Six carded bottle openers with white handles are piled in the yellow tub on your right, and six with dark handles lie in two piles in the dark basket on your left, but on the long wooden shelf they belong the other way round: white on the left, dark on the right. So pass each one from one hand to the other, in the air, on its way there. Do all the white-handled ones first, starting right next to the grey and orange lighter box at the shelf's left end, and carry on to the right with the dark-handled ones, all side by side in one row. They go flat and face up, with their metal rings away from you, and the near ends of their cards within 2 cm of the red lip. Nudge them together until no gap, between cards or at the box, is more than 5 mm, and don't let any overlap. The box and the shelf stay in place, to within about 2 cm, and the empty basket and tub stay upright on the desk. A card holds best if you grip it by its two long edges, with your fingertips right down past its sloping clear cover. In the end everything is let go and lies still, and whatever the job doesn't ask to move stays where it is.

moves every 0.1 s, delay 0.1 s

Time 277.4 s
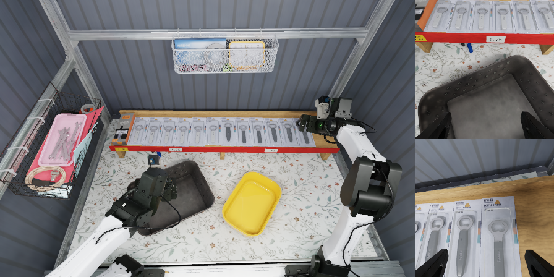C551 R606683413488570571598521496088 L458683349499566576600500502083

R500481463502500488500
R501486475502500490500
R500488475502500489500
R501490476503501489500
R500492472502501489500
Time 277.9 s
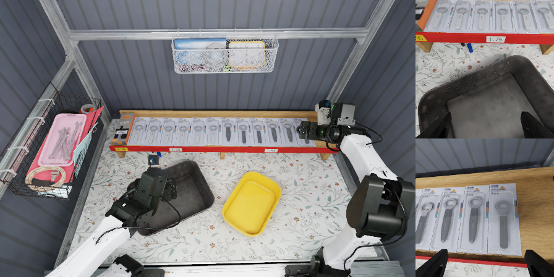C551 R602678400492571570599513498088 L458683349499566576600500502083

R504487483504501491500
R506485489505501491500
R507490490504502492500
R506494489503502493500
R506492491503501493500
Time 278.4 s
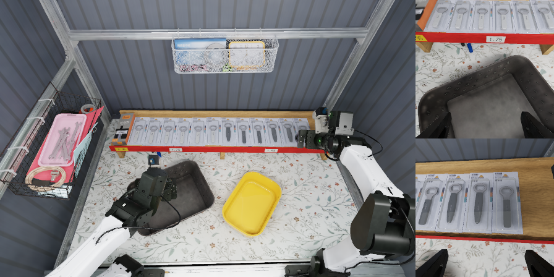C551 R598677390495571570600508500088 L458683349499566576600500502083

R507490494504501493500
R508490497504501494500
R507492497503502494500
R508492497503502495500
R507493495503502495500
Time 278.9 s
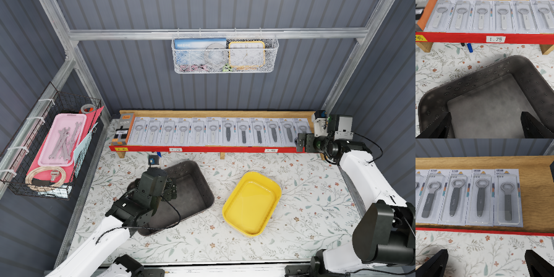C551 R596676387496571571600505500088 L458683349499566576600500502083

R508492496503502495500
R508492499503502495500
R509493502503502496500
R510495502502502496500
R510495503502502496500
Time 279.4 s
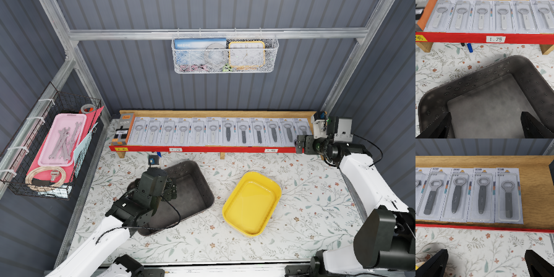C551 R595676385497571571600504500088 L458683349499566576600500502083

R510494503502502496500
R509494503502501497500
R508494503502501498500
R505494503
R504494503
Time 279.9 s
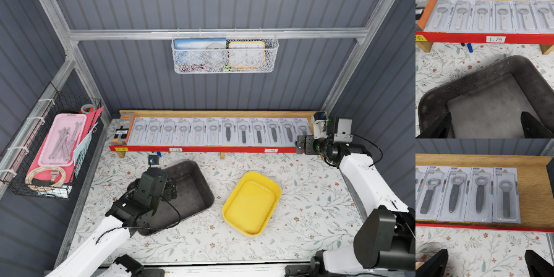C551 R596676385499571571600501500088 L458683349499566576600500502083

R504494503
R502494503
R501494503
R500495503
R500497502
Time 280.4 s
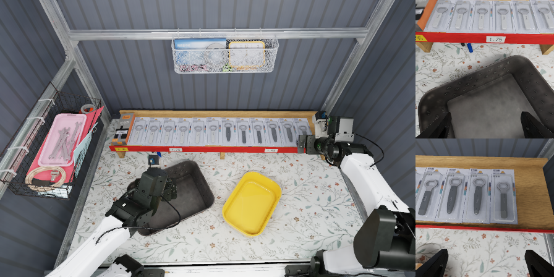C551 R597675385500570571600500500088 L458683349499566576600500502083

hold
hold
hold
hold
hold
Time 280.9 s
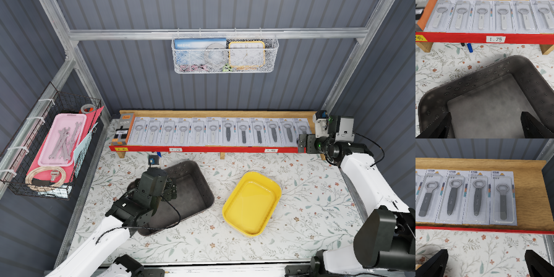C551 R597674385500570572600500500088 L458683349499566576600500502083

hold
hold
hold
hold
hold
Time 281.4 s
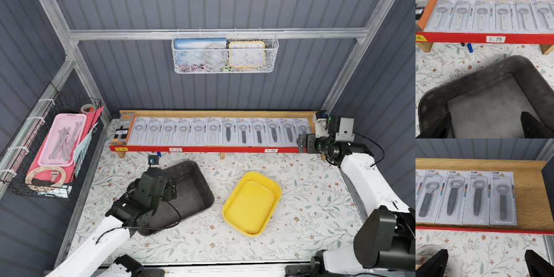C551 R597674386500569572600500500088 L458683349499566576600500502083

hold
hold
hold
hold
hold
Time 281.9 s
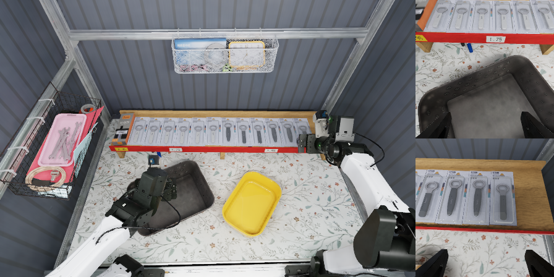C551 R597674386500569572600500500088 L458683349499566576600500502083

done
